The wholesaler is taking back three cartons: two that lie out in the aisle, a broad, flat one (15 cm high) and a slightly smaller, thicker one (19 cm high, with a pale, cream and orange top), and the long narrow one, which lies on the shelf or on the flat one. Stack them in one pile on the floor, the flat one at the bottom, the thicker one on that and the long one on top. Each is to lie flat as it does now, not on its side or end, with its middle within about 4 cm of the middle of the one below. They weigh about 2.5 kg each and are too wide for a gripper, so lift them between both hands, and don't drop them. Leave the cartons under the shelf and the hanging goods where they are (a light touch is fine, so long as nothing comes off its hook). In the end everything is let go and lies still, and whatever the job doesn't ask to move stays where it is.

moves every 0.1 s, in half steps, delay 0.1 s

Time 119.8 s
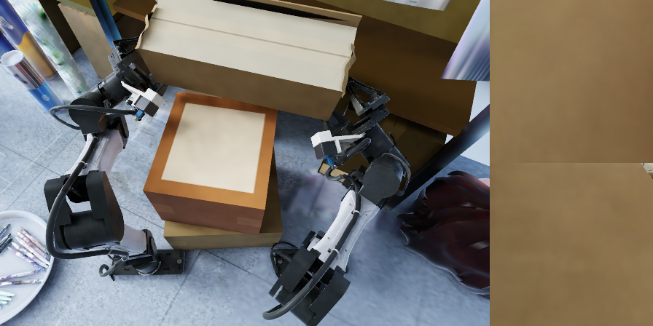C560 R544611353442467575524406476090 L458609378582462543534592517090

R457504455512494490500 L512540423507502515500
R457506455512492490500 L511542428503500516500
R457506457510492493500 L511542432502500514500
R459508460508492493500 L509544434500500515500
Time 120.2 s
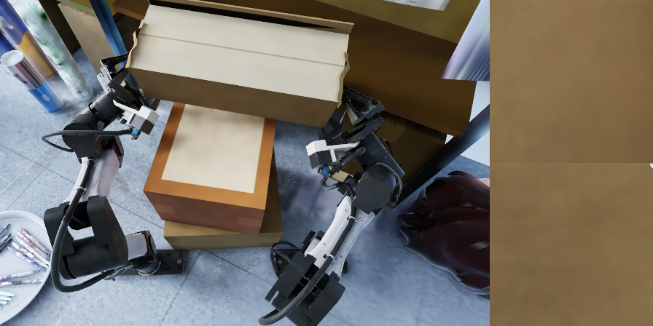C560 R542613351442465573524406475090 L455610370578460549534592521090

R458508458508492493500 L508546439500500515500
R456510459508490493500 L505548442498498513500
R456512459508488493500 L504550444496498514500
R456516459506488494500 L503552447493498512500
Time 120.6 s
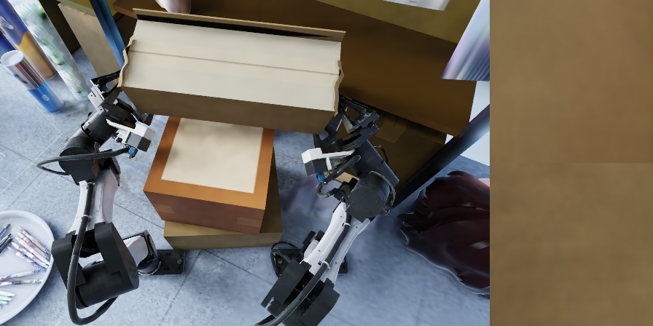C560 R539615348441464572526407475090 L451612362573459555532591525090

R457516461504488493500 L502554453490498514500
R460510466506490492500 L509552468489502512500
R461510468506490492500 L511550474489502512500
R462512470505488490500 L510552478487502512500
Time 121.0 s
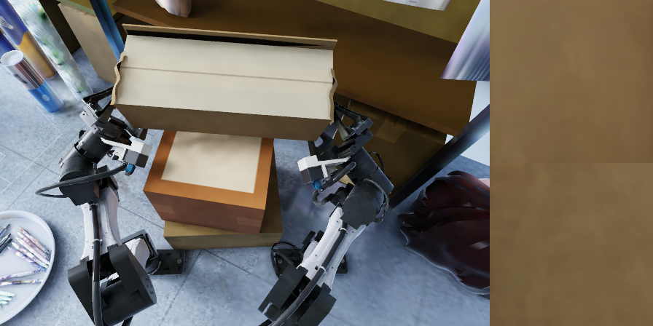C560 R537618345440464571528407477090 L448614354568460561530592526090

R462512470503488491500 L510554478487502512500
R464510471503490491500 L512550484487506512500
R464510471505490490500 L514552490487508512500
R464510471505490488500 L514552491485506511500
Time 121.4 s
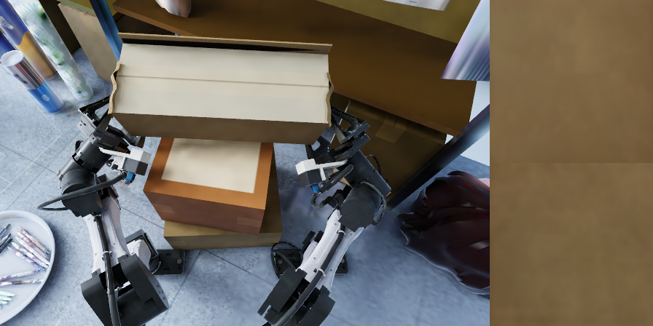C560 R536619344439465571529407479090 L446616351566461564529592526090

R465512473503488489500 L514552490485506511500
R464510471505488488500 L514550490487506512500
R464508471505488488500 L513550494486508510500
R464508471505488488500 L513550494485508511500
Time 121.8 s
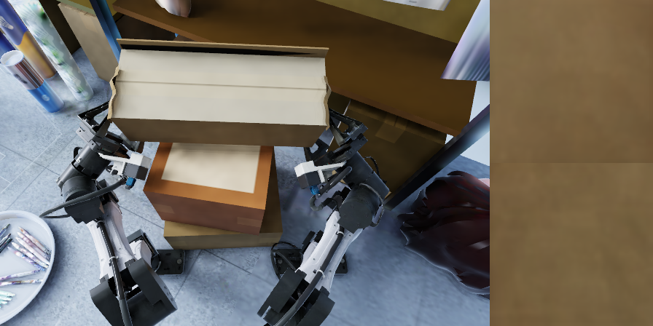C560 R535621344438466571530406481090 L446618349564462567529592525090

R465506473507490488500 L514546498486508510500
R467504473507490488500 L516544499487510512500
R467502473509492487500 L517540501489510512500
R467502473509492489500 L518540503489510512500
